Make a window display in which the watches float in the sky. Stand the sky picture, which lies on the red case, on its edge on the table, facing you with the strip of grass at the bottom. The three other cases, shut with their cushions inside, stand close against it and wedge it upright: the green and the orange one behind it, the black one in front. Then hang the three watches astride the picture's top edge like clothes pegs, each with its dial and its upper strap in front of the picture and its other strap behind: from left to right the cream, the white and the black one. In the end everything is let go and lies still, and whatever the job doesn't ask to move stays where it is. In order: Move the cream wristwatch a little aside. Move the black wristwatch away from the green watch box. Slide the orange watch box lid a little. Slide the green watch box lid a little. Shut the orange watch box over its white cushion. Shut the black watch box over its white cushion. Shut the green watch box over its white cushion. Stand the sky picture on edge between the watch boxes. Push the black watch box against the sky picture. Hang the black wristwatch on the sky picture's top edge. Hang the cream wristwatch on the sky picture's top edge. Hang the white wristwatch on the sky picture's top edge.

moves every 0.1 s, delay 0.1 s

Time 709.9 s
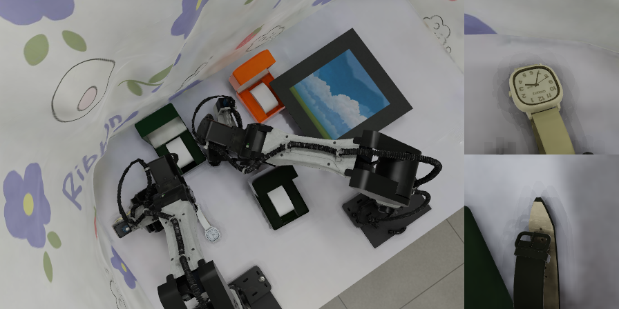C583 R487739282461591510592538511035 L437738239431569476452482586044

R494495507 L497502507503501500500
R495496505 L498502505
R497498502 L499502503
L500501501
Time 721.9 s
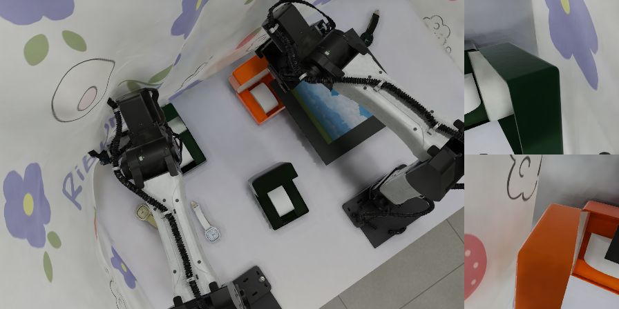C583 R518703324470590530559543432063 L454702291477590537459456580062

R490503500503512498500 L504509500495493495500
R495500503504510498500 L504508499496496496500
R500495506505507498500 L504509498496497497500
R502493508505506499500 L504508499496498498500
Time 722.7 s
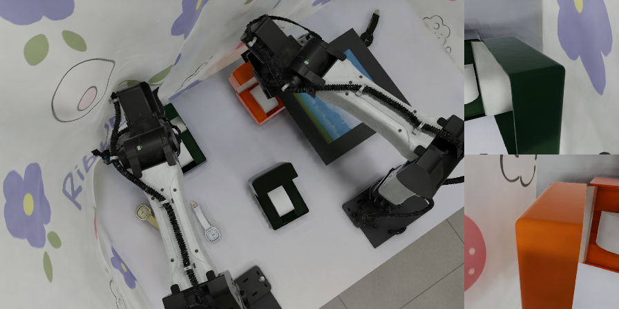C583 R512704322473591532552542425063 L455704292479592533451461578062

R503496505504502498500 L500502499
R502496504503501499500
R501497502
R500498501
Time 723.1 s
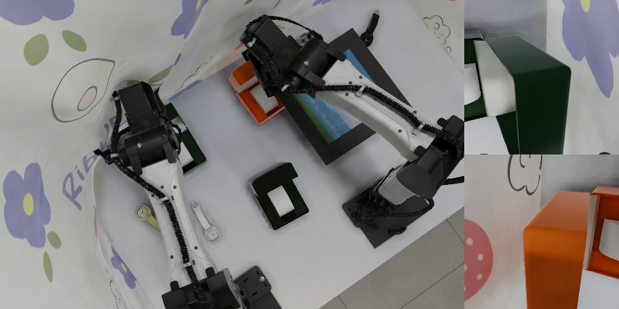C583 R513704323475590536551544426063 L455705292479592532450462578062

hold
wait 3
R497506501 L499507504
R495512503 L497513507
R492520505 L496521510
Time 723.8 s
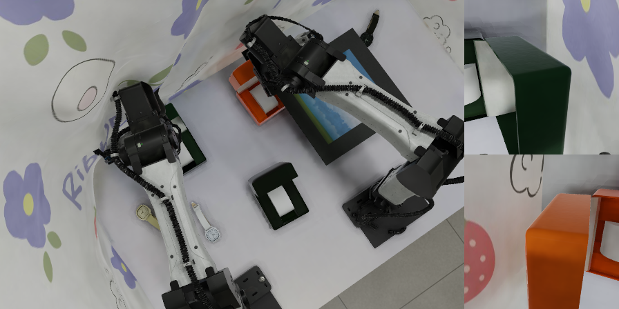C583 R513703323475590536551544426063 L455706292480593531450463578062

R489529506 L495526514
R491531505 L495522514
R494528503 L496519512
R496518502 L497513507
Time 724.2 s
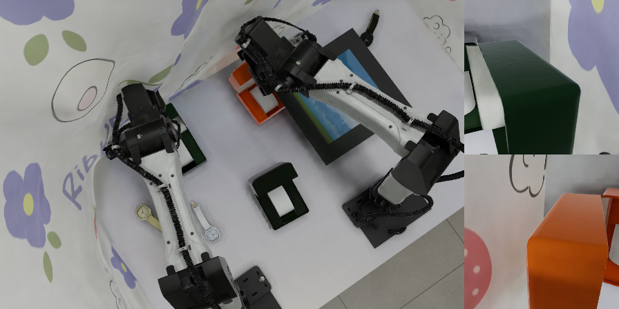C583 R511708325475590536551544426063 L454711294480593530450464579062

R498512501 L498508505
R499512500 L499507503
R500512499 L499507503
R501513499 L499507502
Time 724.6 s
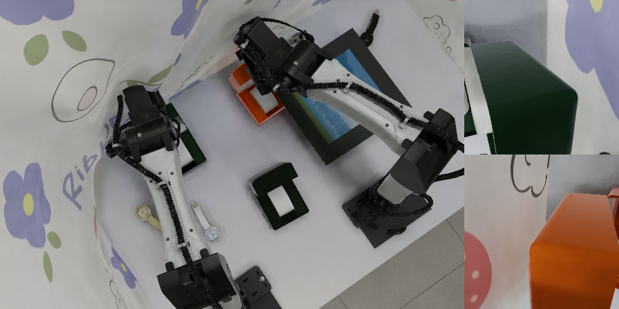C583 R510709326474589537551545427063 L453712295480593531450463578062

R501513498 L500507502
R501511498 L500505501
R500507499 L499502502
R499503500
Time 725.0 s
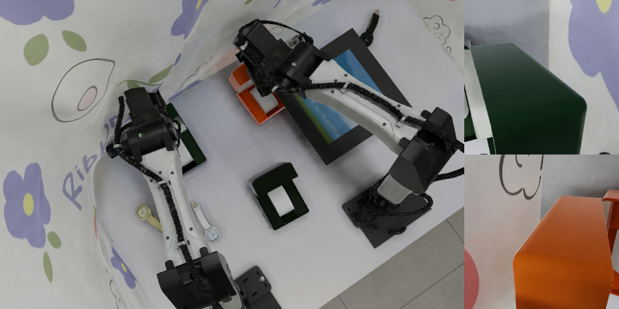C583 R510712325475590536551544426063 L453714295480593531450463578062

hold
hold
hold
hold
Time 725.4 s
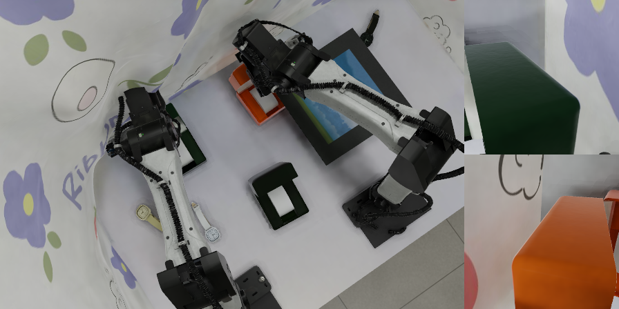C583 R510712326475590536551544426063 L453714296480592532450462578062

R500500499500500500495 L501501499499500500495
R500501499500500500495 L501501499499500500495
R500500499500500500490 L500501499499500500490
R500500500500500500490 L500500499499500500490
R500499500500500500490 L501501499499500500490
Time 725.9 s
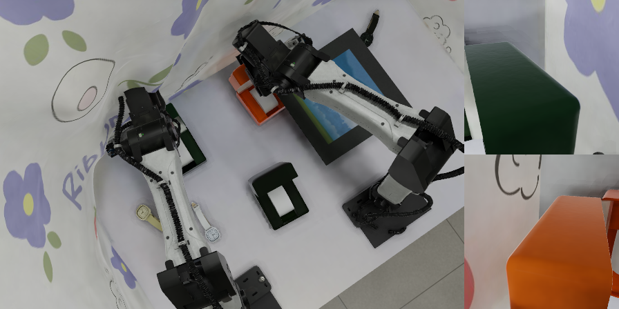C583 R510712325475590536551544426053 L453714296480592532450462578053

R500499500500500500490 L501501499499500500490
R500499500500500500490 L500500499499500500490
R500499500500500500490 L500500499499500500490
R501499500500500499490 L500500499500500500490
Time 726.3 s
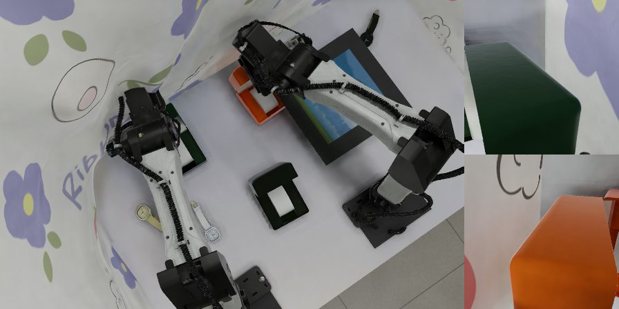C583 R510712325475590537551545426039 L453714296480593532450462578038

R501500500500500499490 L500499499500500500490
R501500500500500499495 L500499499500500500495
R501500500500500499495 L501499499500500500495
R499499495500500499495 L507499498500500500495
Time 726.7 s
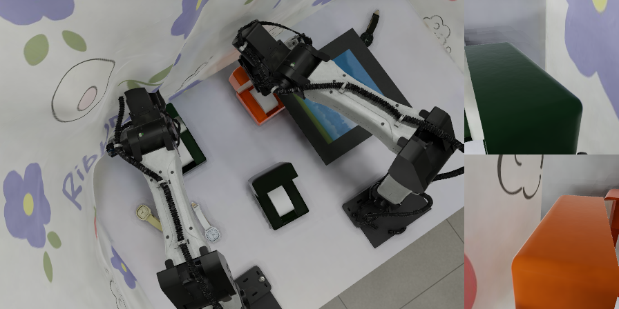C583 R510712325474590537551545426038 L453714296480593532450462578038

R496499490500500499505 L513499497500499500505
R491499482500501499500 L520498495500498500500
R487499474499502500500 L527498494500497499500
R485499471497502501500 L528498494500498498500
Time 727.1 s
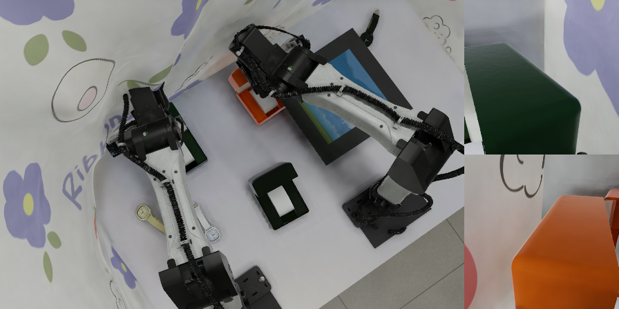C583 R509712324477589540551546427038 L454714296476592531450461577037

R484500469495502502500 L525499494500498497500
R489500475495502502500 L519498493500499496500
R495500484496503502500 L515498493500500495500
R498499490497502501500 L514499493500501495500
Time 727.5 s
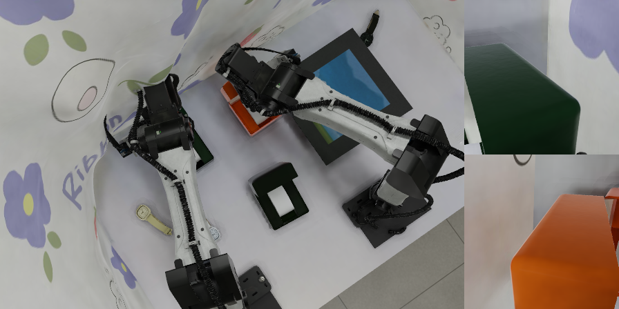C583 R504712317477589540550546427038 L457714297473591531449459576037

R499499492497501501500 L514499493500501495500
R499499493497500501500 L514499493500501495500
R499499493497500501500 L514499493500501495500
R499499493497500501500 L513499495500502495500
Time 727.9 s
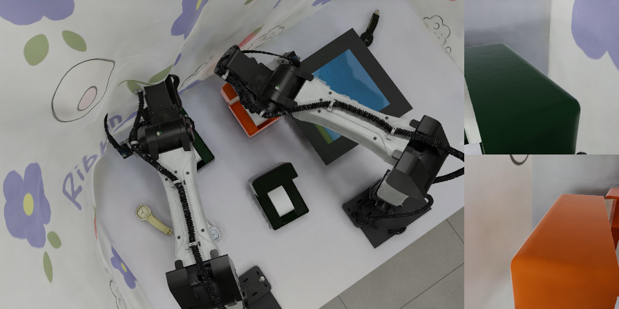C583 R504712317477589540549546426038 L458714296473591531448459575037

R499499493497499501500 L510498496500502496500
R499499494497499501500 L506497497
R498498494 L502496497
R498498495 L499495499
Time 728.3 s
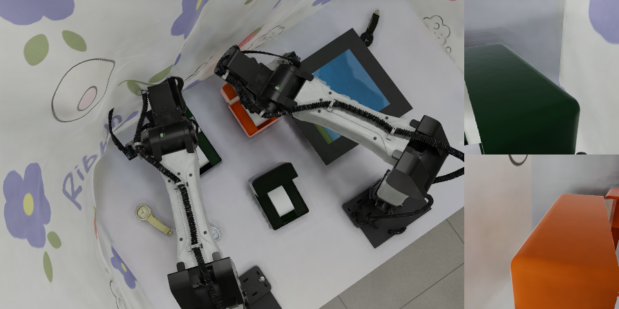C583 R504712317477589540548546425038 L462715295478593531448462576037

R498498495 L497495500
R499498498 L495495500
R500498500 L495495501
R501497502 L495495501
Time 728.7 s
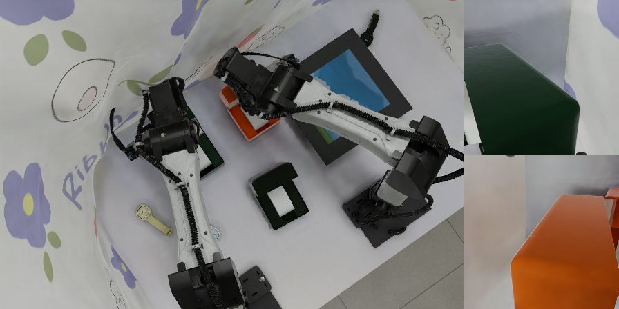C583 R503712315476590537549544425038 L463715294479593530448464577037

R501497503 L495495502
R501497503 L495495503502499502500
R501497504 L495495503502499502500
R501497504 L496496503
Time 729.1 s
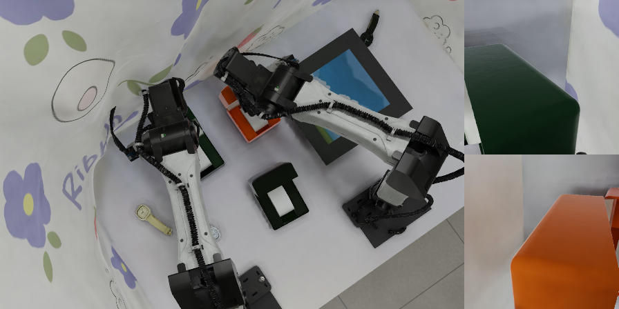C583 R503712314476590536549543424038 L463715294480593530448464577037

R501497504 L496496503
R501497504 L497496502
R501498503 L497497502
R501498503 L498497502
R501498503 L498497502
R501498502 L498497502
R501498502 L498497502
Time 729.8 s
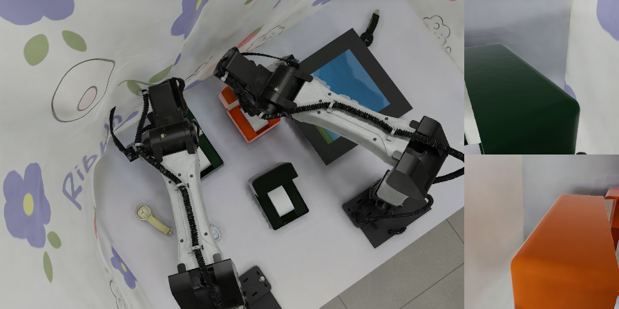C583 R503712314476590536549543424038 L462714294479593530448464577037

R501498501 L499497502
R501498502 L500497502
R501498501 L500497502
R501498502 L499498502
R501498501 L499498502
R501498501 L500498502
L500498502
R501499501
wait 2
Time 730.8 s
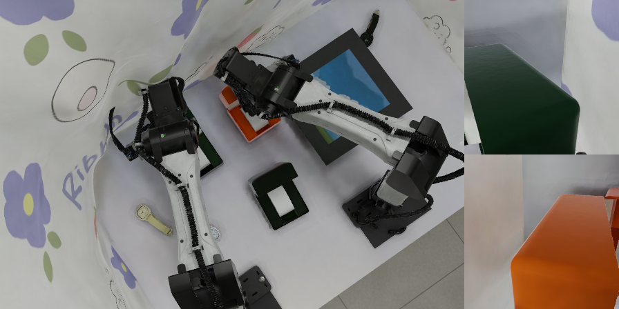C583 R503712314476590537549544424038 L462714294478593530448463577037

hold
hold
hold
R501506500500500500530 L502507500500501500531
R502512500501501500530 L504513500500501500531
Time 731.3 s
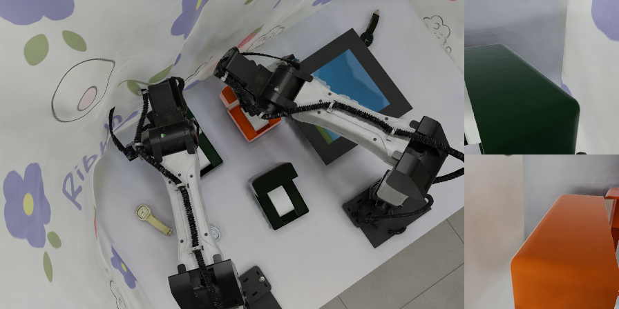C583 R504712315477590537549544425044 L462714294478593530448463577042

R502520499497499498518 L507521492497504498519
R502527497493498496500 L510532483492508496500
R511519483488492493500 L518526470488511494500
R523513467483486489500 L525514462487514493500
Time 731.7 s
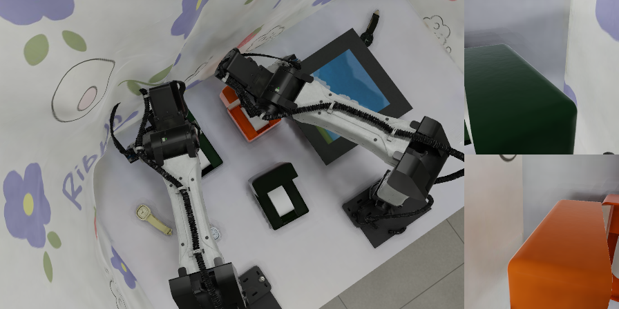C583 R504712315478590538550544425067 L463715293479593530449463578067

R534512454478480485500 L531503453487515492500
R541507445476477483500 L533501445485515491500
R543516442476477482500 L536512440479518490500
R543528443477478481500 L538524438474521489500
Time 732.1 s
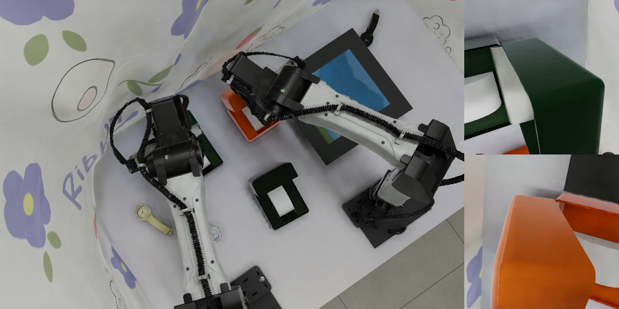C583 R513712305485596522569526432067 L468709282484594529458467584067

R536541450480483484500 L536539441472522489500
R531549457482487486500 L534547443473520489500
R519545467485492491500 L528549452477517491500
R509537477489495495500 L524546461482513492500
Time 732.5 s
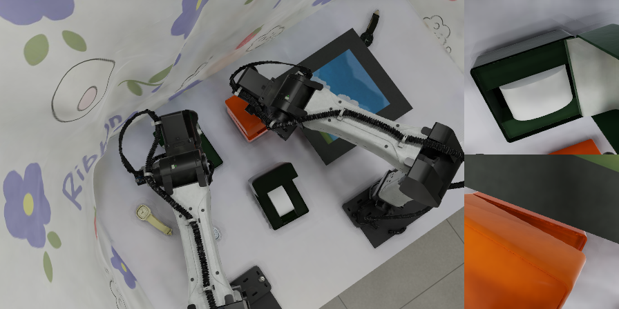C583 R522720297496599510579510440067 L475716271492599515470484594067

R500527485492497499500 L518541473487510494500
R497524487493498500500 L513537482491507495500
R497521487493499500500 L510530489494505495500
R498519487493499500500 L509525492495504495500
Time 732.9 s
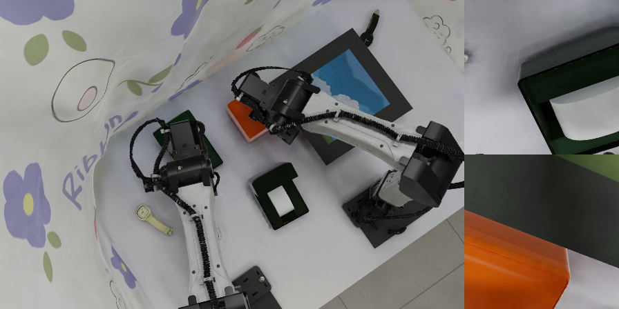C583 R524724295498600508581507441067 L478724264495600505476494597067

R499518486492499499500 L509521491495503495500
R499517486492499499500 L509520490494503495500
R499510486492499499500 L510518489493503495500
R499502486492499499500 L510517488493503495500
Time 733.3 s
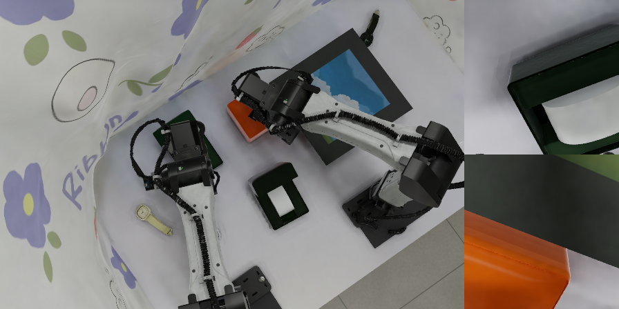C583 R524724295498600508581507441067 L478725265495600507477492597067

R502481488492499501500 L510514488493503495500
R507461489492500502500 L510512488493503495500
R535463495492500507500 L510504488493503495500
R562473499491501512500 L509496488493503495500
